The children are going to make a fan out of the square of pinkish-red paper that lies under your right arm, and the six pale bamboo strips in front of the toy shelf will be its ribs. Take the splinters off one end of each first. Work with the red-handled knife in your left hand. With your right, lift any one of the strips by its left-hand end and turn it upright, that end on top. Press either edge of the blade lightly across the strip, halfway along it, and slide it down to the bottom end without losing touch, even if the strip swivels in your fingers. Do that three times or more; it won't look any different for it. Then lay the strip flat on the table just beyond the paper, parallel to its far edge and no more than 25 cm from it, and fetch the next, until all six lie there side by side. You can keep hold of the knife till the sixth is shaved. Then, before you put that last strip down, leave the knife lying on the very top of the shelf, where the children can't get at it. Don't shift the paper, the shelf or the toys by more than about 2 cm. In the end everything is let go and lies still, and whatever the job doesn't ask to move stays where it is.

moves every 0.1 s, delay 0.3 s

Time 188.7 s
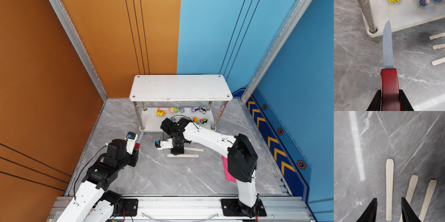C550 R509684327494600499499501600035 L457667323522571567595500468026

R490511502501501495500
R489512503501501495500
R492512503501502496500
R495511503501502497500
R498510502501502497500
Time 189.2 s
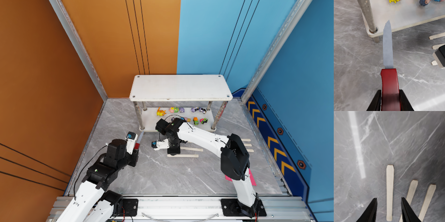C550 R506685327498600498499502600035 L457667323522571567595500468026

R498510503
R497510503
R496510504
R496509503
R496506503
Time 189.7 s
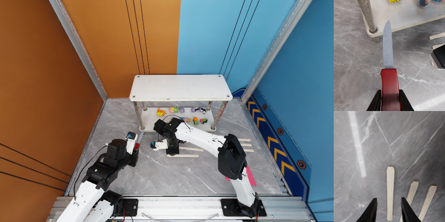C550 R506685327500600498500502600035 L457667323522571567595500468026

R497502503
R497500503
R498500502
hold
hold
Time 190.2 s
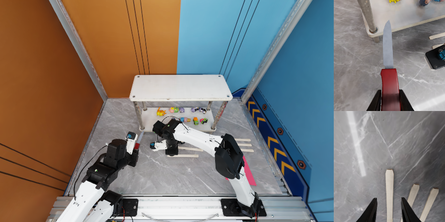C550 R505688327502600499501501600035 L457667323522571567595500468026

hold
hold
R502512498
R503525497
R504534497
R504535497
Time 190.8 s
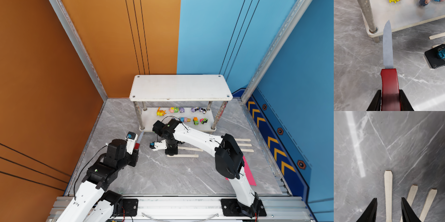C550 R504688328501600500501500600035 L457667323522571567595500468026

R500529500
R500526500
R501521499
R502518498
R503519497
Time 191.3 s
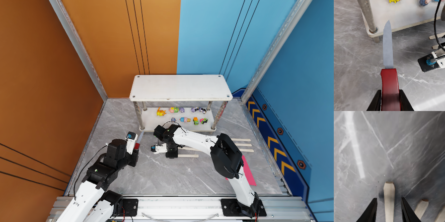C550 R505699327501600500501500600035 L457667323522571567595500468026

R503520497
R503520497499499499464
R503520497499499499464
R505520492496499499485
R506520491496499498485
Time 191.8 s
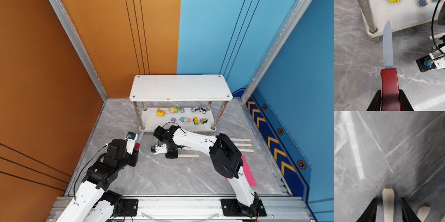C550 R504699329500600503501497600016 L457667323522571567595500468026

R507520491496499498485
R506505491495499498490
R505490492495499498490
R504476493496499498490
R506465496499502505490
R510460497503505512490
R515456496505507517490 L509498501500503500490
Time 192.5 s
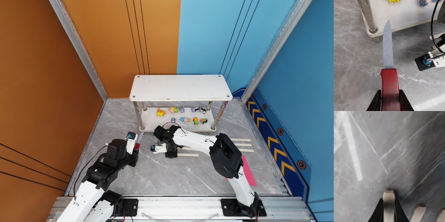C550 R504697329500600502501498600016 L457667323522571567595500468026

R512450501508509522490 L518496503500505500490
R506449508510511525490 L525493504500507500490
R504454508511511526490 L526488507502506499490
R504459507510510525490 L525481510504505498490
R504459507510510525490 L525478512505505498490
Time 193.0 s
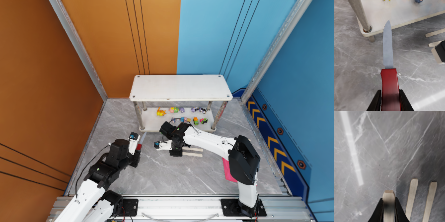C550 R509683327485598509509492599016 L462669321526574562592500462026

R503458509511510526490 L525478512505505498490
R503457509511510527490 L526480511504505498490
R503458508512510527490 L526481510504505499490
R502458509512510527490 L527481510504505499490
R503459509512510527490 L527481511504505498490
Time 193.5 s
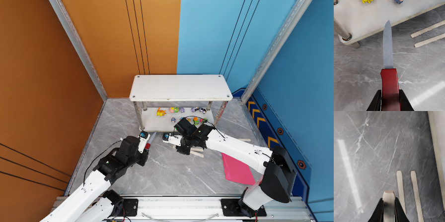C550 R513670329462589524525485596016 L473667323532574559588499452026

R503459510513509527490 L526481511504505498490
R504460510513509528490 L526481511504505498490
R503460510513509528490 L528481510504506498490
R503460510514510528490 L529481510503507498490
R504460511514510528490 L529482510503507498490
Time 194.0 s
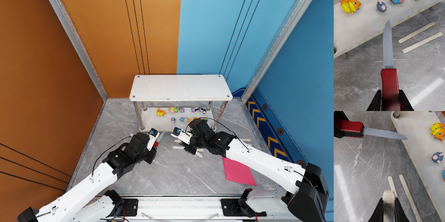C550 R517660330444573540542483589016 L483665325538574556583500444026

R505461510515510528490 L529482509503507498490
R507461511515510529490 L530482508503508498490
R508462511516511529490 L530482507503509498490
R509462512516511529490 L531482507503509498490
R506465510514509523490 L522485505503507498490
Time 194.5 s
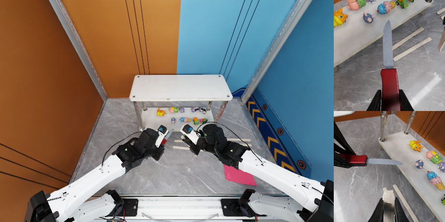C550 R520653332433551554556486582016 L493662327542574553578500438026

R507465510514508522490 L521486505503507498490
R508466509514508521490 L519487505503506499490
R511470507514508520490 L521486505502506499490
R510472505512507516490 L517487504502505499490
R509472505511506515490 L514488504502505498490
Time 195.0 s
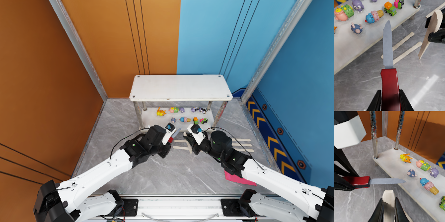C550 R521649334430530565566493575016 L501660329546573550574500432026

R509473504511506515490 L512490503502505499490
R510477503510506514490 L514490503502505499490
R510480502509506514490 L515489503502505499490
R509480502509505513490 L515489503502505499490
R509481502509505513490 L513489503502504499490
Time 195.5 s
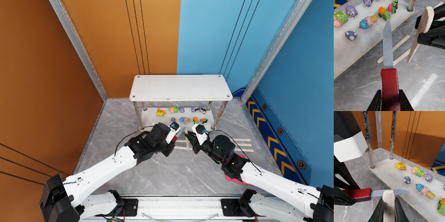C550 R523647336431517571571496570016 L506658329548573548571500429026

R508483502508504510490 L510490503502504499490
R507485501507503508490 L507491502502503499490
R506485500506502507490 L506492502502502499490
R506488500505502506490 L505492502
R506490499504502505490 L505492502
